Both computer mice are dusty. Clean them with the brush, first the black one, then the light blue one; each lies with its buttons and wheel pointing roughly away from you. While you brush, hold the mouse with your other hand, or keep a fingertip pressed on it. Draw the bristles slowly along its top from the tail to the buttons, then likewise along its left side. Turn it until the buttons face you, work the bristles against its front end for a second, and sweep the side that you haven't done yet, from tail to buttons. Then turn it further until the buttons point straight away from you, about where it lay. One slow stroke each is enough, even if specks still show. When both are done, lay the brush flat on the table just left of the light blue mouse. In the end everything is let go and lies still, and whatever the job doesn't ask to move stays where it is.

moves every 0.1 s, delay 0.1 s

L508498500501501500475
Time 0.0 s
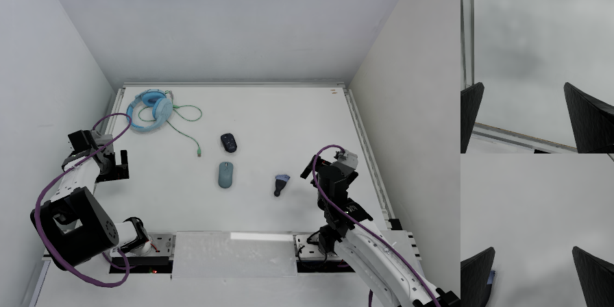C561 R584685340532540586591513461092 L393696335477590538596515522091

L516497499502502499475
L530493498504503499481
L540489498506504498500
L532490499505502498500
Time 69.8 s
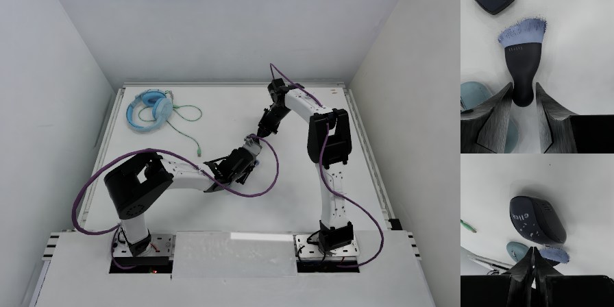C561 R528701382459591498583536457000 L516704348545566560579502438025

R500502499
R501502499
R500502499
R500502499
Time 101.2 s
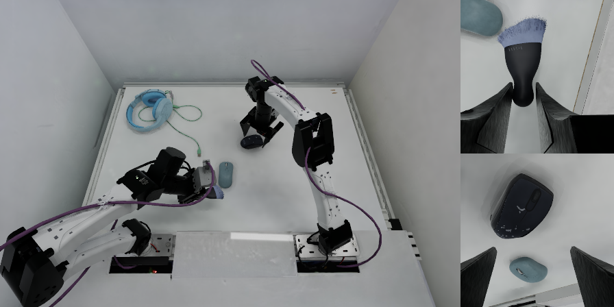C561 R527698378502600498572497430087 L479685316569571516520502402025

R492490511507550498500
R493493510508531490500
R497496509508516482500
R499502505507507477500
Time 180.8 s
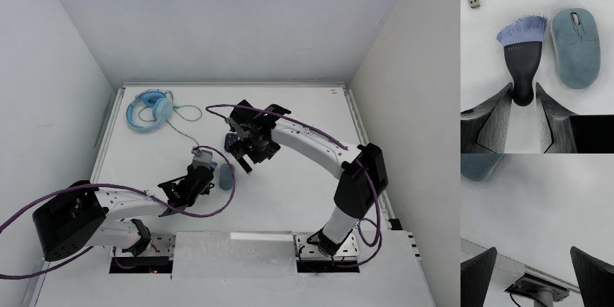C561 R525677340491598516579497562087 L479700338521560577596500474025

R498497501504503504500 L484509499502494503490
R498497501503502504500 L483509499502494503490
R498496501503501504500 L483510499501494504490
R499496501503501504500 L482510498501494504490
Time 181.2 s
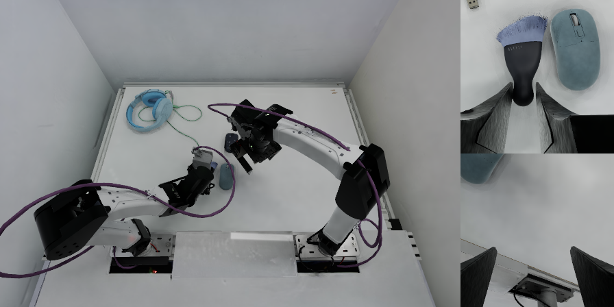C561 R525677340490598517581498558087 L479701338521560577597500474025

R499496501503500503500 L484509499501494504490
R499497502503500502500 L489506500501496502490
R498499502 L495502501
R499502501
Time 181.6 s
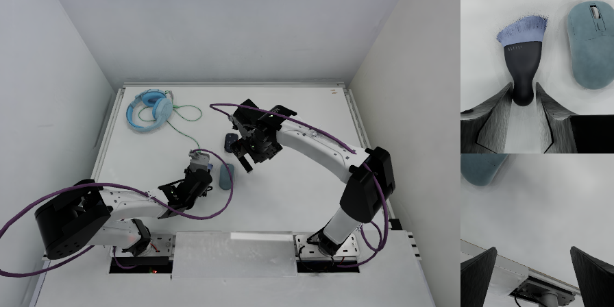C561 R525676340487597520581499558087 L475704338516560578598503478025

R500502500
R501502499
hold
hold
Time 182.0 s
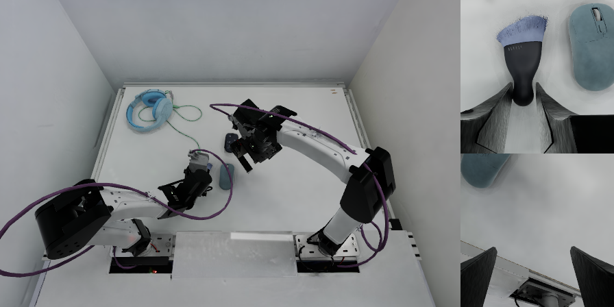C561 R525676340487597521581499558087 L475703338515560579598503479025

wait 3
L501503500
L502507500
L502507499
L502508499
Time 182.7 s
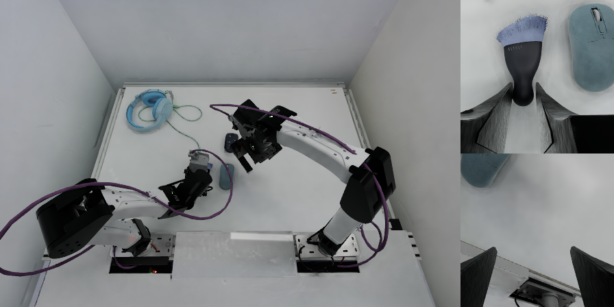C561 R525676340487597520581499558087 L475704338515560579598503479025

L503507499
L504506500
L504508499
L505508499
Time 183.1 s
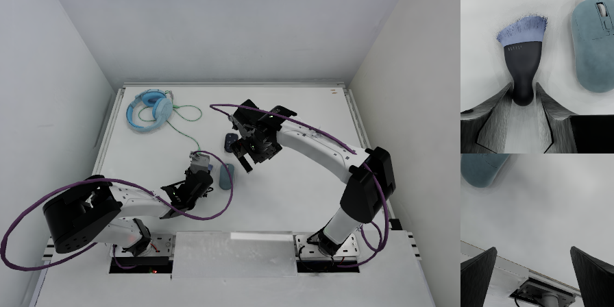C561 R525676340487597520581499558087 L475706338515560579598504479025

L505506499
L504504499
L503500500
L502500499501500498524
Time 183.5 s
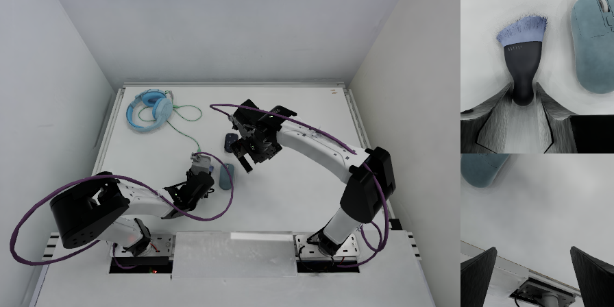C561 R525676340487597520581499558087 L475709338515560578598503479025

L501500499500500499524
L501501499500500499523
hold
hold
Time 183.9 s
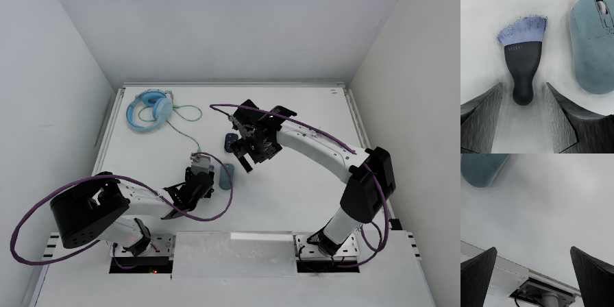C561 R525676340487597520581499558087 L476708338516560579598502479048

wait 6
L500493499
L500485499
L499473499
L499461501
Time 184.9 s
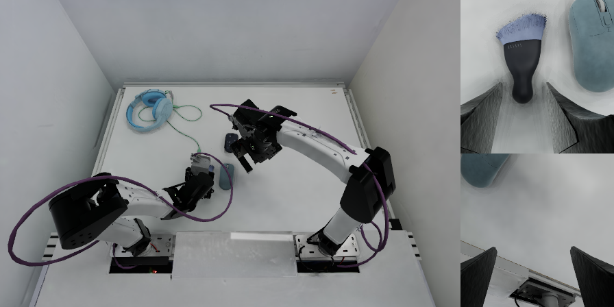C561 R525676340487597520581499558087 L476708337516560578598502479048

L493452502495500501500
L485447503490500503500
L471449499482501506500
L459455494476502509500
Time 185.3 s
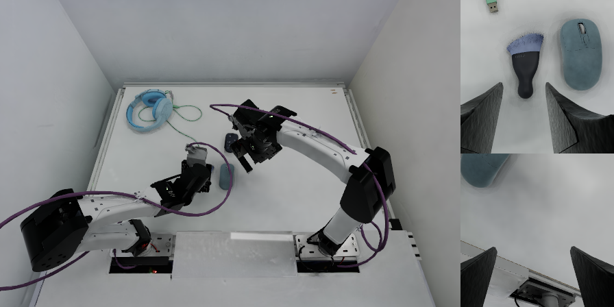C561 R525676340487597520581499558087 L475693339516560579598498481048

L467476488478504509500
L479493483483506508500
L491505481487508506500
L496503486492507504500
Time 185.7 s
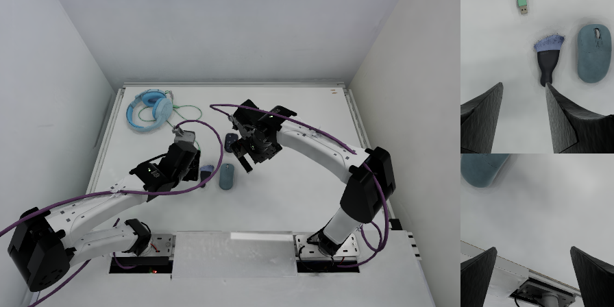C561 R525676340487597520581499558087 L466684340511571569599500484048

L499498493496505502500
L501495497498504501500
L502493499
L503491502
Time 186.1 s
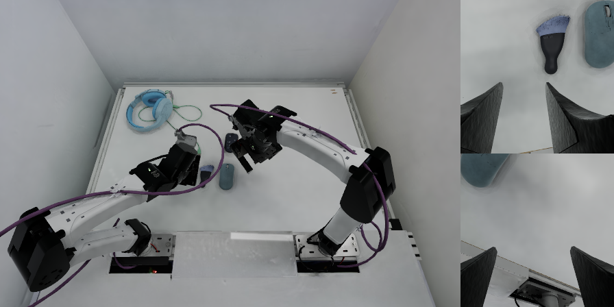C561 R525676340487597520581499558087 L465686336511576564598503479048

L503491503
L502495503
L500498502
hold
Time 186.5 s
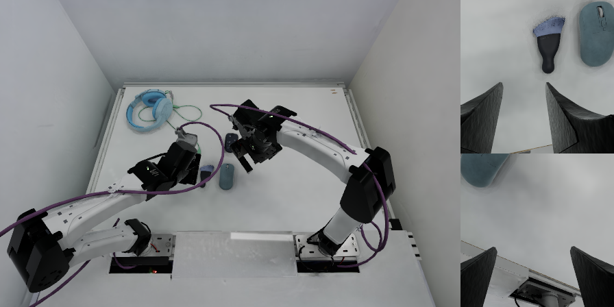C561 R525676340487597520581499558087 L465684337513575564597502478048

hold
hold
hold
hold
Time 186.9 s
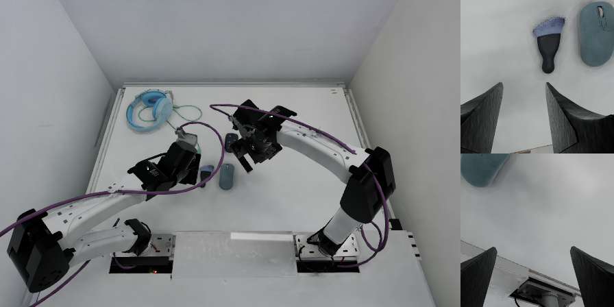C561 R525676340487597520581499558087 L465684337513575564597502478048

hold
hold
hold
hold
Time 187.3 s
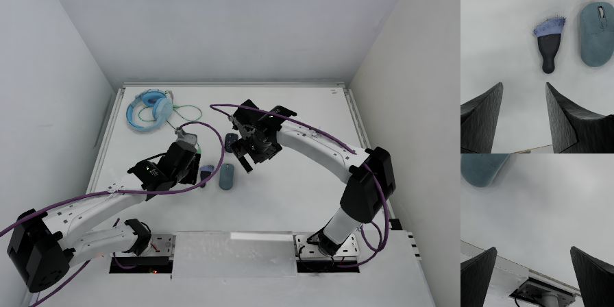C561 R525676340487597520581499558087 L465684337513575564598502478048

hold
hold
hold
hold
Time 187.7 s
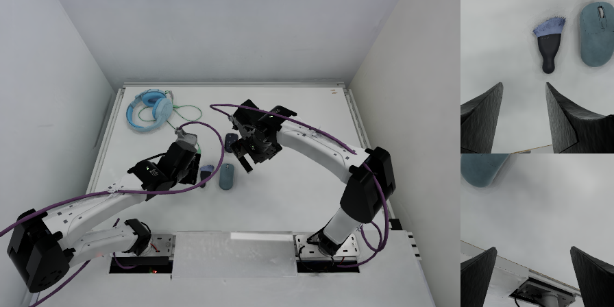C561 R525676340487597520581499558087 L465684337513575564598502478048

done
